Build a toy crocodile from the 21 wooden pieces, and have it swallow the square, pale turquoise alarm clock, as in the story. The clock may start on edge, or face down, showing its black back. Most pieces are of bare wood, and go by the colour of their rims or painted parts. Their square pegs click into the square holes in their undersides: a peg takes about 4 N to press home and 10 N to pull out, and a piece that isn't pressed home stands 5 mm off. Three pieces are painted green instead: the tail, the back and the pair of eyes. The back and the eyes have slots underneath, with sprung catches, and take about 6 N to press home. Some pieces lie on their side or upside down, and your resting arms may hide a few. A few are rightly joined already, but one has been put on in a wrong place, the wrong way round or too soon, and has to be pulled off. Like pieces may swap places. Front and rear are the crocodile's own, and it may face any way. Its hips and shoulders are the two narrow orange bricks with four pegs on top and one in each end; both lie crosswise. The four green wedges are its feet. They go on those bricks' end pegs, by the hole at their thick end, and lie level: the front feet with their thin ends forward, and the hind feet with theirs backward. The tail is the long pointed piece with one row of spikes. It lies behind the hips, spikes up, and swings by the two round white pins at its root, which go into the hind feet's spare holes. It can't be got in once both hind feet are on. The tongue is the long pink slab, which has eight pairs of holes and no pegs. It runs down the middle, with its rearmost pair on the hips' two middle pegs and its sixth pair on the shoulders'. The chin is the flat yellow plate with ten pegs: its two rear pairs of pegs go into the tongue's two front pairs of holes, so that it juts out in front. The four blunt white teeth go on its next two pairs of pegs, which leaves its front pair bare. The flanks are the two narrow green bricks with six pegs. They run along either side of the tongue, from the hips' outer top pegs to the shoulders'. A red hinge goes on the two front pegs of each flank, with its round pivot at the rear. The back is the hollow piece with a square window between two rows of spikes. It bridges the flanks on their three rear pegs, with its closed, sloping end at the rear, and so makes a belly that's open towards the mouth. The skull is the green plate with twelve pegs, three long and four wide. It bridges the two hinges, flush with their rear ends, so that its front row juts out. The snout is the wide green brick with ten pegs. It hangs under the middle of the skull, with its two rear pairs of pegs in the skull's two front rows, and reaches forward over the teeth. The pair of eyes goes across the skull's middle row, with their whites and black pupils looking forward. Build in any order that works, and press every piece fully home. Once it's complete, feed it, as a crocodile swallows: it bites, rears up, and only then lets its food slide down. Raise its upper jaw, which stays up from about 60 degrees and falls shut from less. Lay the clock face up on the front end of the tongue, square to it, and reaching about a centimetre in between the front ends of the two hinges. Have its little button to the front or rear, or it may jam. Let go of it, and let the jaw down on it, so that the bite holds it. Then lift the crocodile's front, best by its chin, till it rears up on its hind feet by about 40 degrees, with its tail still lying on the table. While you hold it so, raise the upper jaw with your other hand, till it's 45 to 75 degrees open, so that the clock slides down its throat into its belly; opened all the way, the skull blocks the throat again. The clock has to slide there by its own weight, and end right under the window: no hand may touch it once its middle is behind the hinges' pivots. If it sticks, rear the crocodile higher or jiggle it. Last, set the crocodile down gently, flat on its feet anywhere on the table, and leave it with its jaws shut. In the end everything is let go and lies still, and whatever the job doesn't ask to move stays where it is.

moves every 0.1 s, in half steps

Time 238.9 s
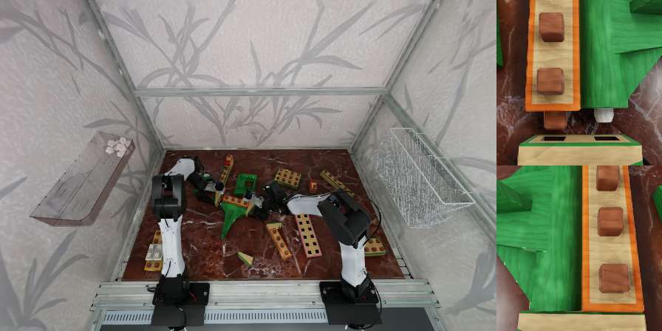C550 R499714365433571521531501595063 L459715378553583482469499405063

R513522489494500492490
R513522489494500492490
R513522489494500492490
R513522489494500492490
R513522489494500492490
R513520489494500492490
R511520490494500492490
R511520490495500495490
R510518492495502495490
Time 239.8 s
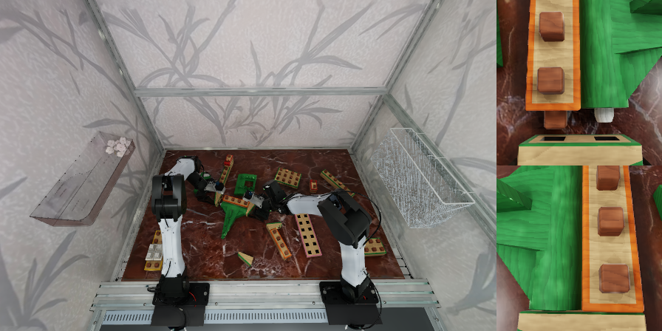C550 R499714365433571521530501595063 L459715378553583482469499405063

R510518492495502495490
R508518492495502495490
R509518490495500497490
R509516490495500497490
R509516490495500497490
R508516492495500497490
R508516492495500497490
R508516492495500497490
R508516492495500497490
R508516492495500497490
R511520490493502494490 L500502502502498500490
R513524489494502492490 L501504504
R513524489494502492490 L501508502
R513524489494502492490 L504512501
R513524489492502492490 L503512497
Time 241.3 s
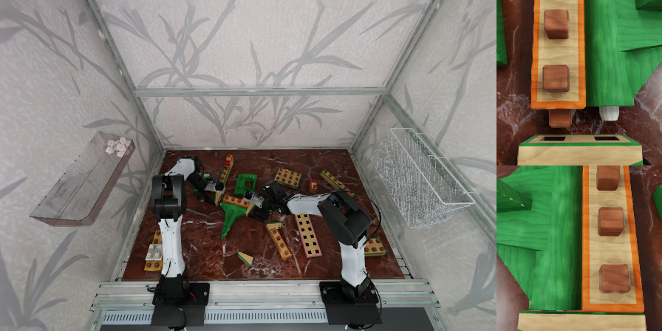C550 R499714365433571521530501595063 L459716379553583483469501405063

R513524489492502492490 L502512490
R513524489492502492490 L507510487
R513524489492502492490 L511504490
R513522489492502492490 L517502490
R513524489492502492490 L522502487
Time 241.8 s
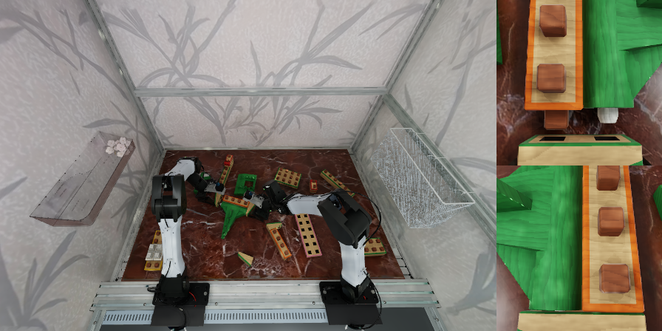C550 R499714365433571521530501595063 L459717378553583483470500405063

R513524489492502492490 L526500486498500500490
R513522489492502492490 L528500486
R512528484492500492490 L540494481494502492490
R511532482492500492490 L550490473493504488490
R509538480490500491490 L567484463488504481490
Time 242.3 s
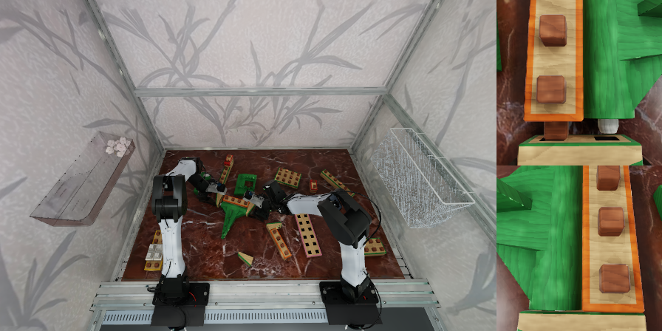C550 R499714365433571521530501595063 L461717377553583483470500405063

R508542475490498489490 L585476455484506473490
R509548473488498489490 L602468444479508466490
R508552469486498488490 L617460434475510461490
R508552469486498488490 L616460436475510461490
R508552469486498488490 L615462435475510461490
R507552471488498489490 L615462435475510461490
R507552471486498488490 L615462435475510461490
R508544475488498489490 L586474451482508471490
R511536480490500491490 L557486467490504483490
R512528484492500492490 L531492481494502492490
R513522489492502492490 L508500494500500502490
R513522489492502492490 L508500494
R513522489492502492490 L510498492
R513522489492502492490 L510498492
R513522489492502492490 L510498492
R513522489492502492490 L510498492
R513522489492502492490 L510498492
R513522489492502492490 L510498492
R513522489492502492490 L510500492
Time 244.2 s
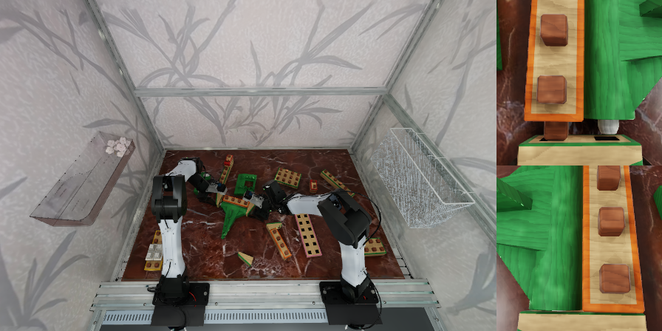C550 R499714365433571521530500595062 L461717377552584484471500404063

R513522489492502492490 L510500492
R513522489492502492490 L510500494
R513522489492502492490 L510500494
R513522489492502492490 L510500494
R513522487492502492490 L510500494
R513522489492502492490 L508500494
R513522489492502492490 L508500494
R513522489492502492490 L510500494
R513522489492502492490 L510500494
R513522489492502492490 L508500494
R513522489492502492490 L508500494
R513522489492502492490 L505498495
R513522489492502492490 L501496496
R513522489492502492490 L494492499497504495490
R513522489492502492490 L485488501497504495490
R513522489492502492490 L481486502495504495490
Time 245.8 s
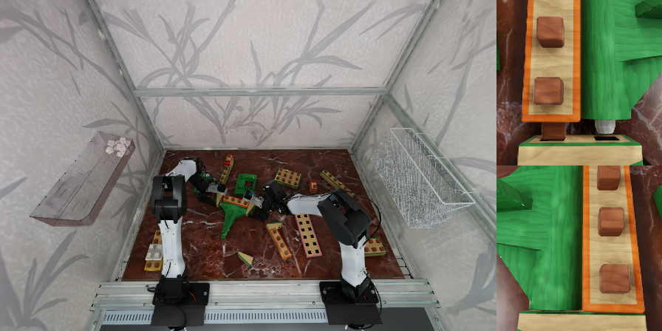C550 R499714365433571521530500595062 L461716377551584484470500405063

R513522489492502492490 L476486506495502495490
R513522489492502492490 L476490506495500495490
R513522489492502492490 L476492506497498495490
R513522489492502492490 L478494507499496496490
R513522489492502492490 L478496507499496496490
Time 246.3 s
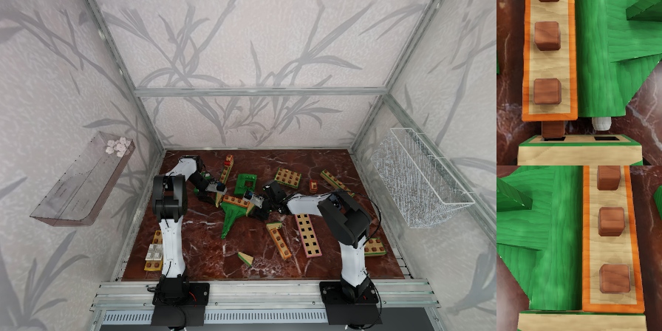C550 R499714365433571521530500595062 L460715377551584481467499406063

R513522489492502492490 L478496507499494496490
R513522489492502492490 L478496507499494496490
R513522489492502492490 L484496506499496496490
R513522489492502492490 L487500509
R513522489492502492490 L496506509
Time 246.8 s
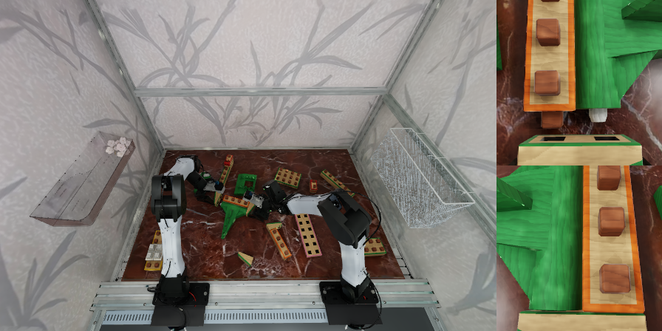C550 R499714365433571521530500595062 L459714377554582481468498405063

R513522489492502492490 L503508503
R513522489492502492490 L508510502
R513522489492502492490 L510512500
R513522489492502492490 L506514501
R513522489492502492490 L506514501
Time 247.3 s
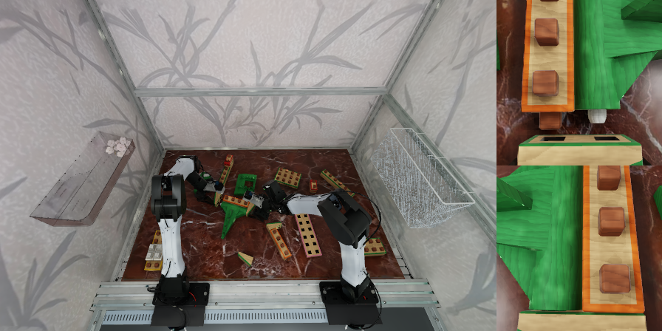C550 R499714365433571521530500595062 L459714377554582480469498405063

R513522489492502492490 L505512503
R513522489492502492490 L505512503
R513522489492502492490 L505510503
R513522489492502492490 L505510503
R513522489492502492490 L505506505
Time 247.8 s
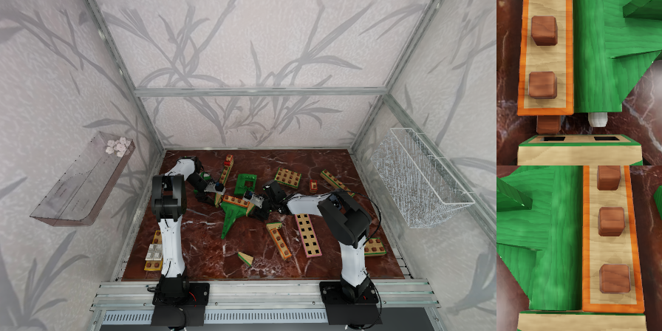C550 R499714365433571521530500595062 L460716376554582481468498405063

R513522489492502492490 L503502505
R513522489492502492490 L499500504
R513522489492502492490
R513522489492502492490
R513522489492502492490 L496498499
